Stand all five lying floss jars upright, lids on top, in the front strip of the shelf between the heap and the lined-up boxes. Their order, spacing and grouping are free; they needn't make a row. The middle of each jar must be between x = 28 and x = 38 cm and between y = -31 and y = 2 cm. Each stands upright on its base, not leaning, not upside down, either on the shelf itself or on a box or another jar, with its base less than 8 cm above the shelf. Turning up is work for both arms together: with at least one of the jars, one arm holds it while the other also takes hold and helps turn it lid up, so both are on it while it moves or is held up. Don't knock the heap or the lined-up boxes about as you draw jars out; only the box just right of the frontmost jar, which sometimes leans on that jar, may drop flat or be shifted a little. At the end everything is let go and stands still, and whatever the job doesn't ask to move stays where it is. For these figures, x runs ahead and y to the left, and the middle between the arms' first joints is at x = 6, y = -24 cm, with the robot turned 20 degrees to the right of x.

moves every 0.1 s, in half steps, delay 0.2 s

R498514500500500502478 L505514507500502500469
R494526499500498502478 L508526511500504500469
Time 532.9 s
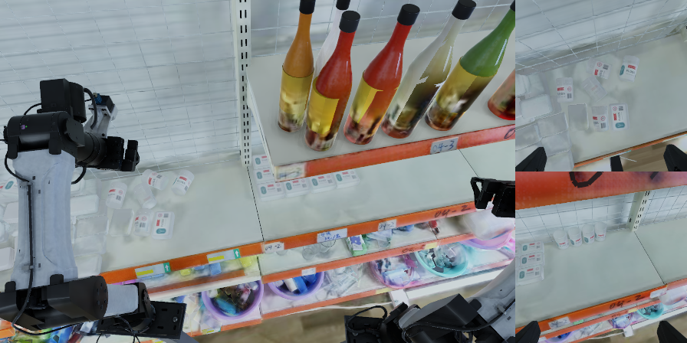C556 R634644346508553584600496493095 L425648360500588547600503494095

R488550498499496504488 L517550521500508500484
R482560497500494502500 L524562528502510498500
R482552499502494500500 L524556530506510499500
R472546508504490501500 L523552536510510500500
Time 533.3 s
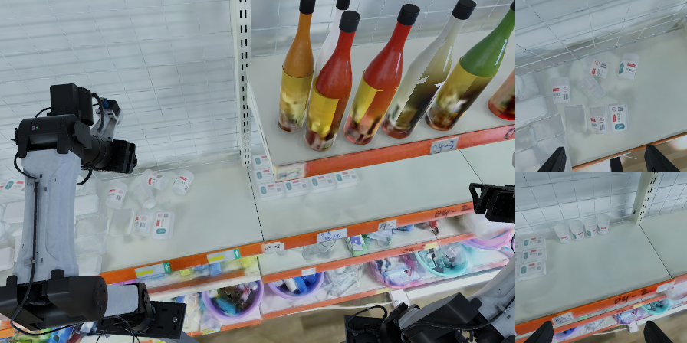C556 R632653345505557582600501493074 L427656362502590543600503491064

R461544514506488501500 L524550542512512500500
R453546519506486503500 L526552542512512500500
R446544522503486507500 L528554543512512498500
R443538526503488509500 L528556545510512498500
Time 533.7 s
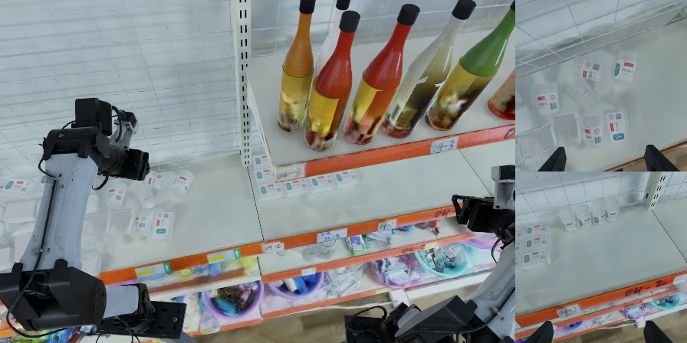C556 R627664345499559581600505498074 L430668366504590543599503486064

R439540527503488509500 L529560545510514498500
R436542524502490510500 L531564549509514497500
R438540525500492510500 L531570547507516497500
R439534525500492510500 L531568547507514497500
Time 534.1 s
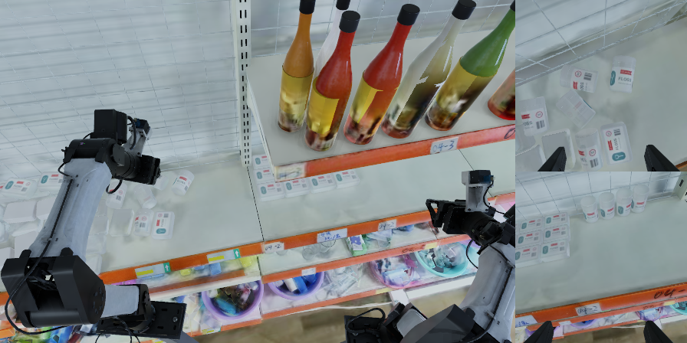C556 R615674348488560579599511506074 L433679371506589545598503481064

R436524524500492510500 L530564543507514497500
R430516522500494512500 L530562541509514497500
R426510521502494512500 L530560539507514497500
R424506519500494514500 L528556531505512497500
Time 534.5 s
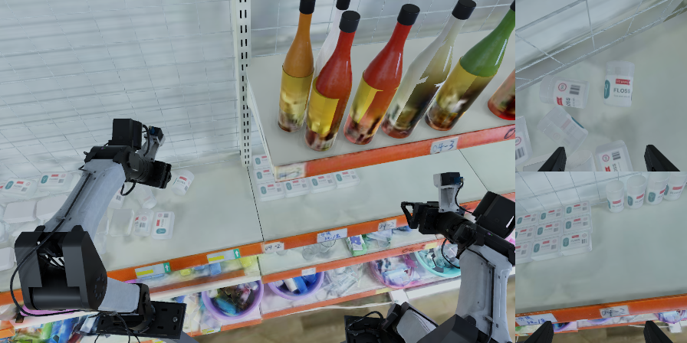C556 R603680351478562576597519513074 L437691376509589544597502476064

R424504519500494514500 L525550524502512498500
R424502519500496514500 L524544516500510498500
R451498515500500510500 L519530511500508498500
R459496514500502510500 L517530505500506498500
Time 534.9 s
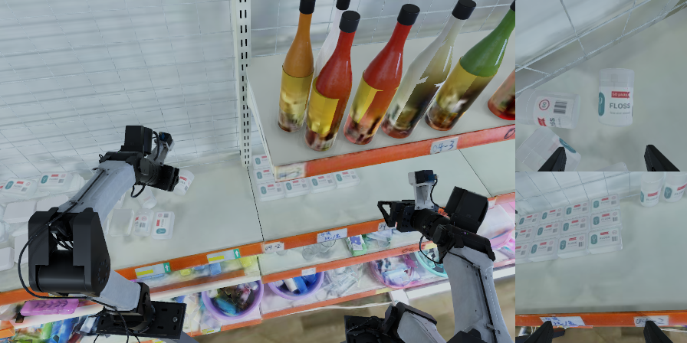C556 R589683353468562572594526520074 L440700380511589544596502472064

R463494515503502509500 L516528502498506500500
R455498513503498509500 L516532498496506499500
R460500512501498508500 L514530498496506499500
R472496514503500507500 L511526496
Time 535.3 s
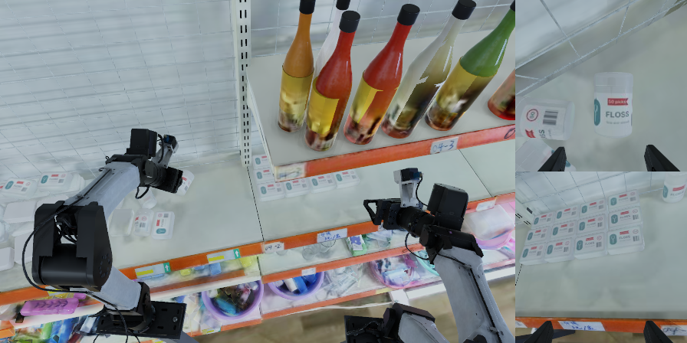C556 R581684354463561570593531522074 L441703381512589544595502470064

R478496513503500507500 L509522497
R482498511 L510520498496504499500
R482498509 L510520498496504499500
R482498509501500504500 L509520495494504499500
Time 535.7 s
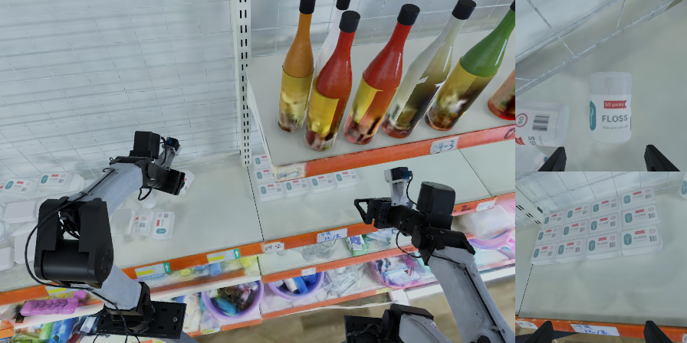C556 R577684354460560569591534523074 L442706381512589543595502469064

R482498509 L509520495
R482500509501500504500 L509520493
R489498508 L509516493
R495498509 L507514493
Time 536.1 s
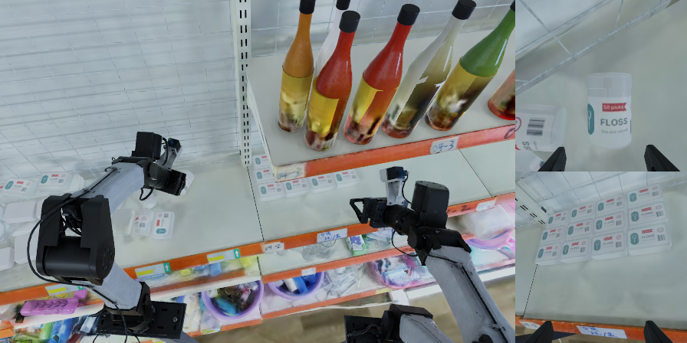C556 R574684355459560568591536523074 L442707381512590542595502469064

R499496508 L507512495
R499496508 L505512493
R499496506 L505512493
R497496506 L505510493
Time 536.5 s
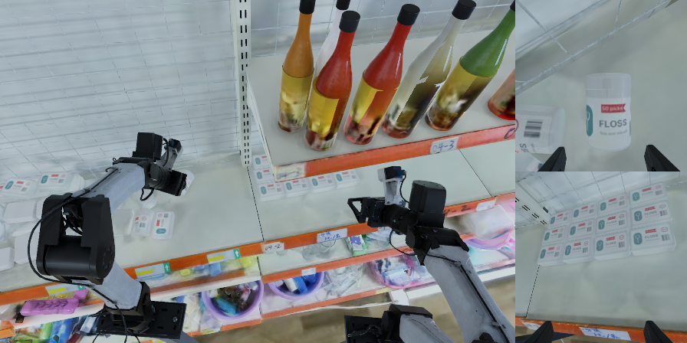C556 R573685355458560568590536523074 L443708381513590542595502468064

R497496506 L505506497
R497498504 L505502497
hold
hold
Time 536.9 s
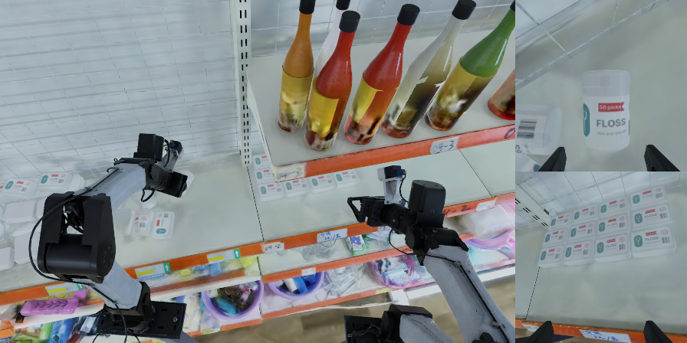C556 R573684356458559569590536523073 L443709380513590541595501468064

hold
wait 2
R486502498498496502500 L502506510502500500500
R472502498497494506500 L505512521504502501500
R443500499496490512500 L506526527
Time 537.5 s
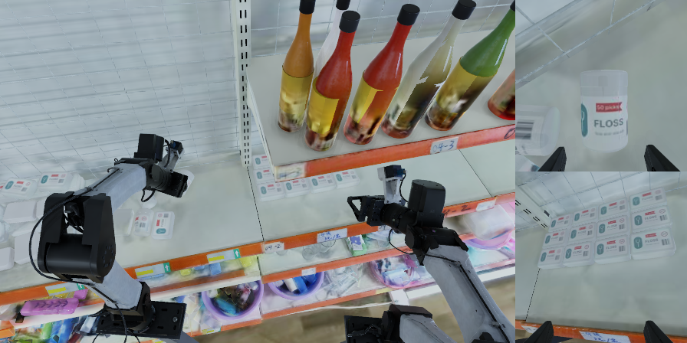C556 R573684356458559569590536524073 L444709380513590541595501467064

R427496501496488516500 L507534533
R433496502496490516500 L505528533508500501500
R433494504493492517500 L506524529508500501500
R428492505495492517500 L504522525506498501500
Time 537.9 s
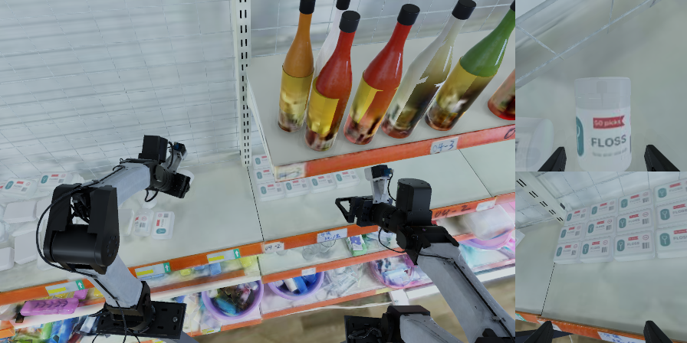C556 R561685355449559563586542530073 L445715383514591540594500466064

R426490507495492517500 L501522520
R424484509497492520500 L500520516
R423480512497492520500 L498514512502498500500
R425478515499492520500 L498508510
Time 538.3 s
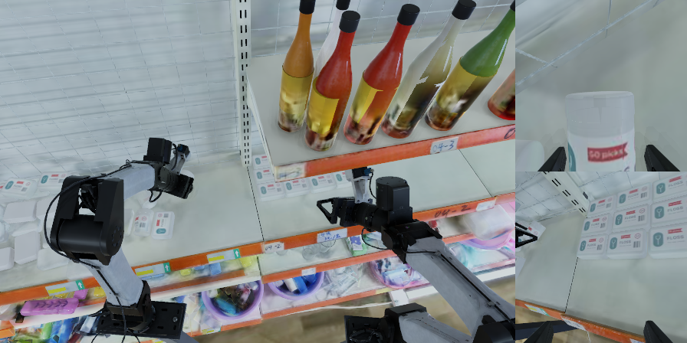C556 R549686354440558556580550533073 L446719385514590540594501465064

R421472516499490520500 L497506508500498502500
R416464519503490523500 L497504506
R418458522505490523500 L497502506
R414458521502488527500 L497498506
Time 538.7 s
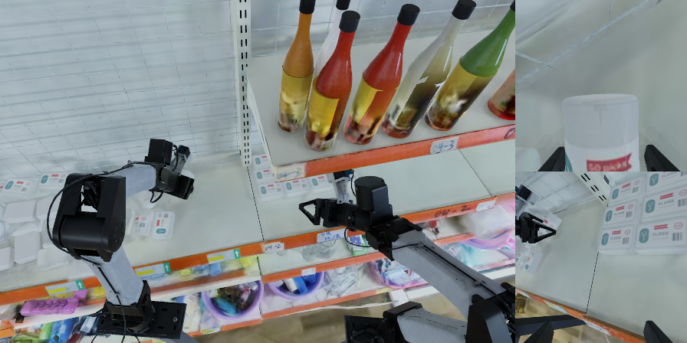C556 R537688353432556548573558535073 L446721385514591540594501465064

R412458521502488529500 L497498508
R416458519502486527500 L497498508
R412458519499482530500 L497498508502496500460
R410458521499480534500 L497496508502498500460
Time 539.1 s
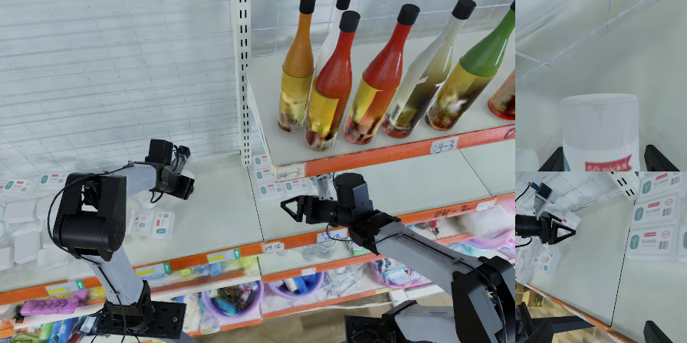C556 R524689354425551542565566537073 L446721385514591539594500465064

R429458517499482530500 L497494508502498500460
R425460515499478532500 L497494508502498500460
R416456517498476536500 L497494508502498500460
R400458519498470540500 L497496506
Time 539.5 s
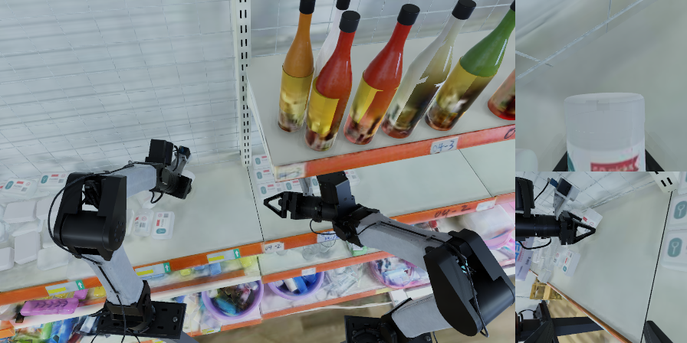C556 R514689356417544534555575538073 L446721385514591539594501465047

R396460516496468542500 L497496504
R399456515495468544500 L500490502
R399452515495468546500 L500482500
R401454511495466546500 L501454494502500498490
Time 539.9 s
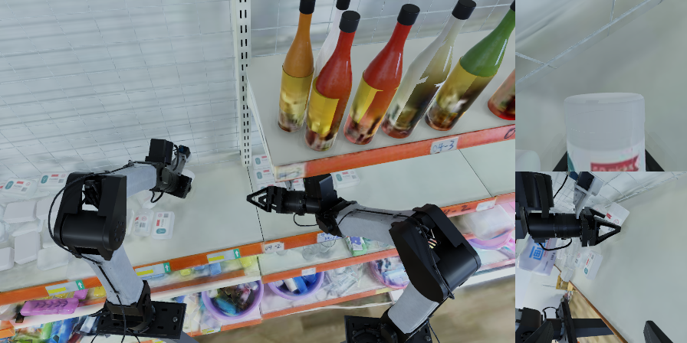C556 R499689359407531521537585538073 L446721385514591540594501466047

R403456509495466546500 L502428488504502499490
R414458507496468542500 L507408471509506495490
R422456506496470538500 L510398459514510490490
R437458502499476532500 L514416451512512490490
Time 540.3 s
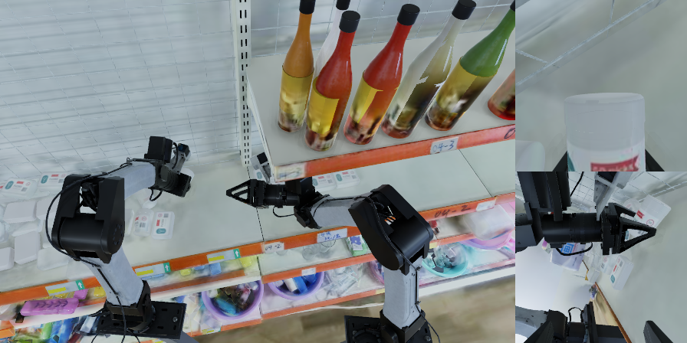C556 R484689362401513506514592535073 L446714385514590541594501466047

R449462502500480524500 L521442430510514487490
R458470500501484518500 L524464411506518487490
R461476502502488516500 L527466401506520485490
R471482502502492512500 L523470429508518487490
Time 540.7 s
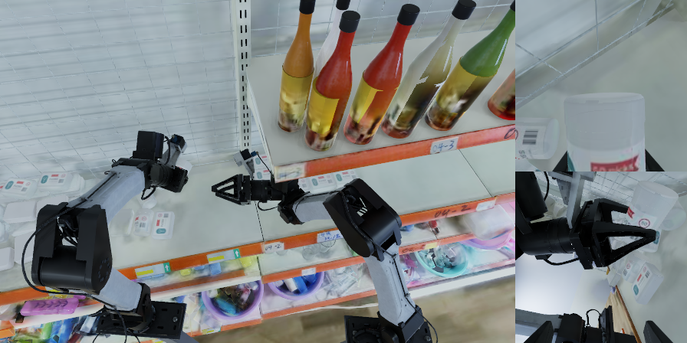C556 R475686363400501496499594534073 L447701378519585549593500463047

R476488500501494508500 L526466437510518487490
R479490503501496504500 L523474441508516487490
R479488505503496505500 L522478435506516489490
R481492505 L521476443506516489490
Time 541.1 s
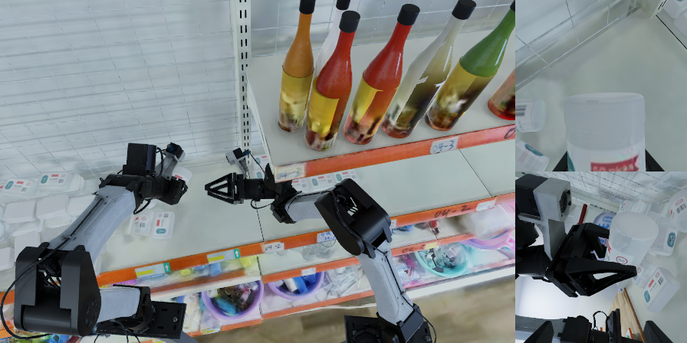C556 R471685362400497493495594533073 L450695369526581552590498457047

R483498505 L520482450505514491490
R487500506 L516494460501512492490
R487500506 L516500462501512494490
R489500506 L513500468501510494490
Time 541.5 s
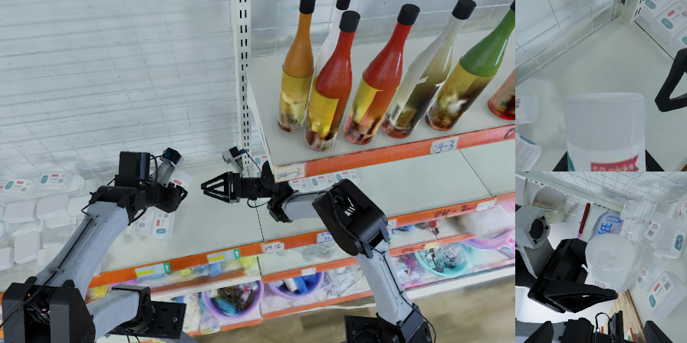C556 R469684362400495492493594533073 L452690363531577555589497454047

R489500506 L513498468501510494490
R489502506 L513496470503510494490
R489502506 L513496470503510494490
R489504506 L513498470501510494490
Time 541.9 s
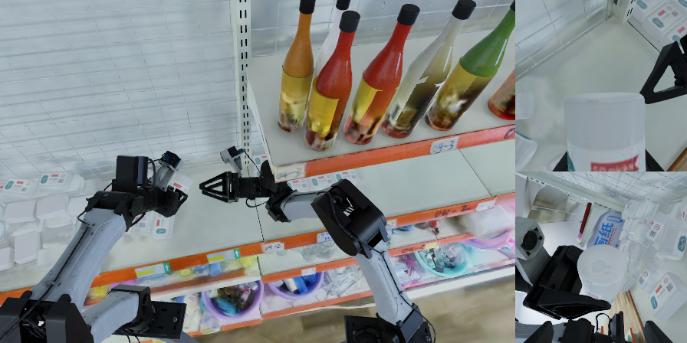C556 R468683362400495492492594534073 L452688361533576555588496453047

R491506507 L512500474501510496490
R493506509 L511504479501508496490
R493506509 L509506483501508496490
R493504509 L508506485501508496490
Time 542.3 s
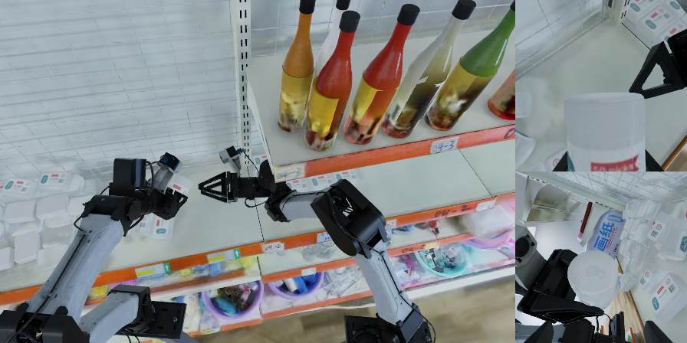C556 R467683362401495491492594534073 L453687359535576556587496452047

R495504507 L508506485501508496490
R497502504 L508506485500508498490
L508504489500506498490
L505502495
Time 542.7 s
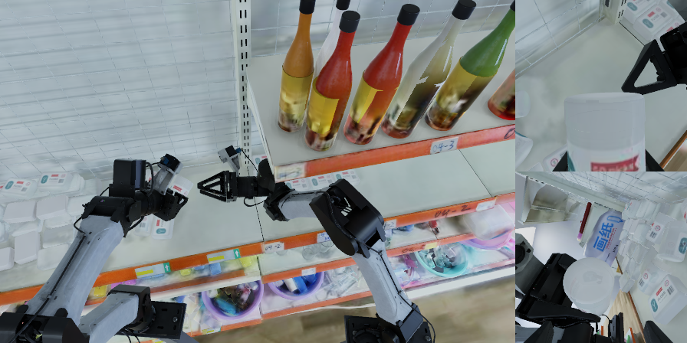C556 R467683363401495491492594534073 L453688358536575555586495450047

hold
hold
hold
hold
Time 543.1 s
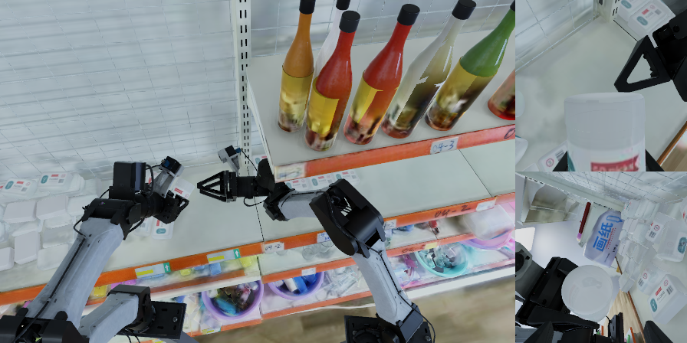C556 R467683363400495491493594533073 L454688357538575554585494448047

hold
R486496502500504498500
R471492506497506495500
R447486502496504497500
R432486498
R440492495498502498500
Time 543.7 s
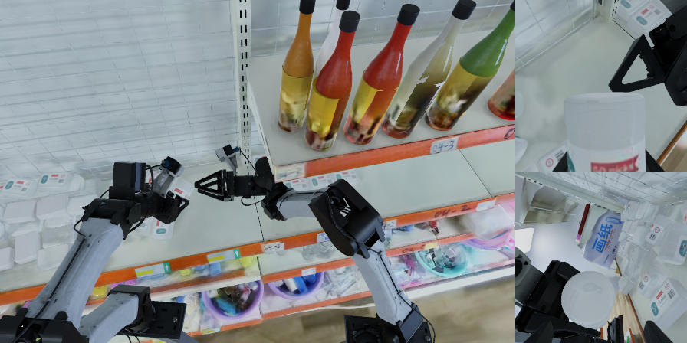C556 R463681363400496492493594534073 L454688357538575554585494448047

R457500493498502498500
R482506501498502498460
R495506507498502498460
R501504508498502500460
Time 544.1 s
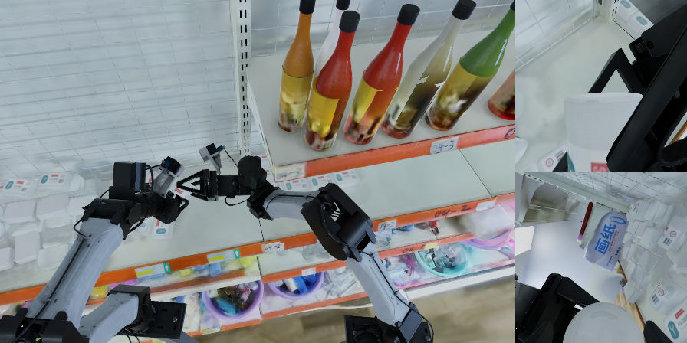C556 R454679361401495491492593535054 L454688357538575554585494448047

R503500507500502500460
R503500507500502500460
R503500507500502500460
R505500507509502495490 L504500503509500495490
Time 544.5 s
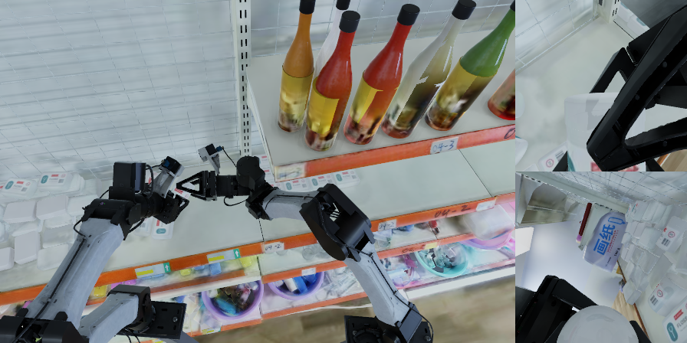C556 R454680361400496491493594534048 L454688357538575554585494448047

R507498505518502489490 L509498505518500489490
R512494504531500483490 L517496511529500482490
R516488504540502476490 L524490516538502476490
R519480507545504472490 L529480521547502473522
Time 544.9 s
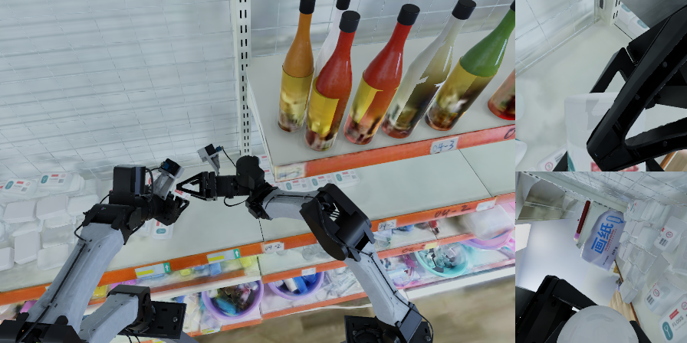C556 R454682361401499490495592540048 L454690357539571559586495449047

R523474510549504471490 L531472525551504471522
R521472509542504478490 L526470526542504476520
R519464505535502485490 L524466526536502479500
R518460503528500492490 L510458512523498485500
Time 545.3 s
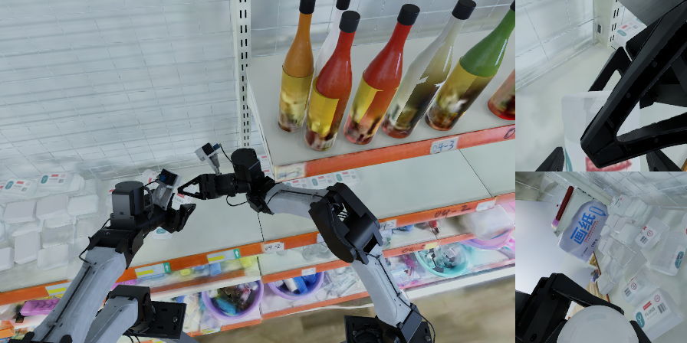C556 R455684361402516492509582556048 L457691358546553571586495448068

R516456502525500496490 L499458494512496490500
R516452502531498495490 L479458477499486494500
R518452501537498494490 L465464462486480496500
R517456497544498489490 L451480476474470498500
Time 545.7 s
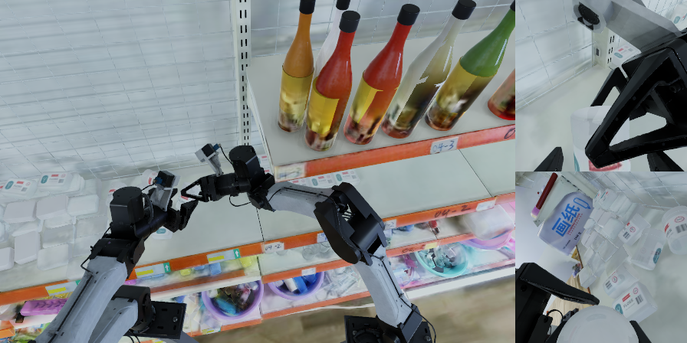C556 R457687362403525494516575564048 L458686358548543576586496449068

R517458495551498486490 L441500491465462501500
R517460495553498482490 L439528503455456501500
R517462493556496480490 L436540508453454501500
R514464490556496480490 L433536514455452501491
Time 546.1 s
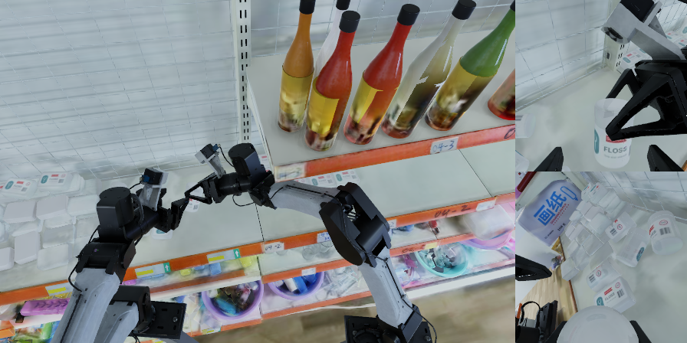C556 R460689363407536500523560577048 L452681356538550578592491462068

R512464488556496480490 L431524518461450502491
R512466490558496481490 L434518518465450505495
R514466490556496480490 L436516519465450505500
R506478473551498482490 L440516521465450505500
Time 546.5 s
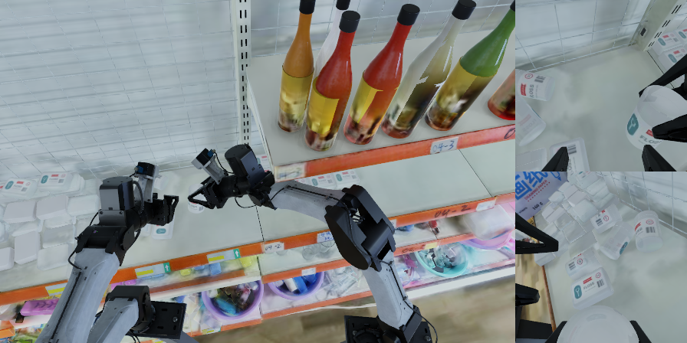C556 R461692362412547507527537589048 L444687358522567571598485484060

R497490455543498482490 L444514524465448505500
R484500435532498487490 L450512523469452505500
R473500427525498494490 L455512517471456506500
R474494433520500499490 L462510512475462506500
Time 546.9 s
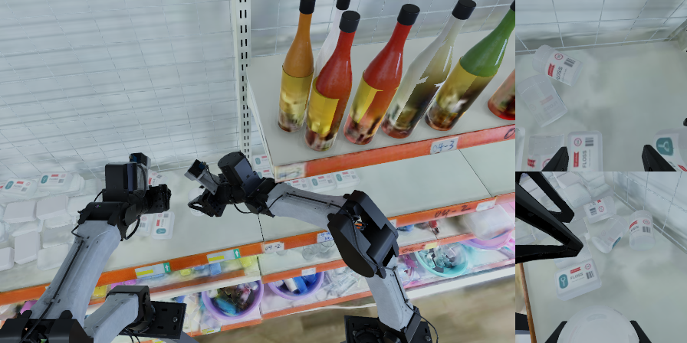C556 R460695356418556515528514595048 L437690363507579561599485508060

R473486439519502505490 L464510511475462506500
R468482444519504507490 L464510513473462506500
R469478451519504509490 L466508509475466506500
R468492461515504510490 L464512511470462508500
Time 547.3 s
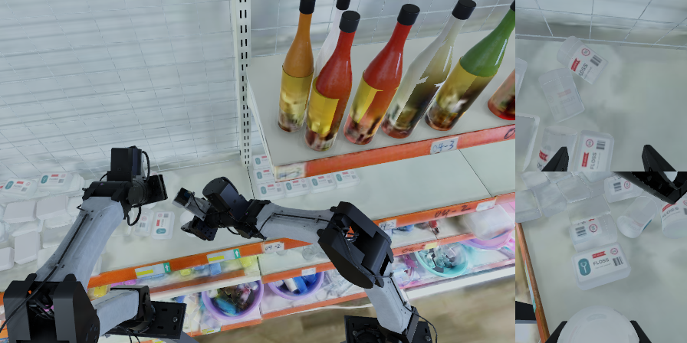C556 R456703344422560518526506596048 L432692366497586551596488526060

R468512473511504510490 L460514510469458507500
R479512489507506509490 L467512505474466508500
R486532498503506507490 L465520501474468508500
R488536498499504506490 L462526494475470506500
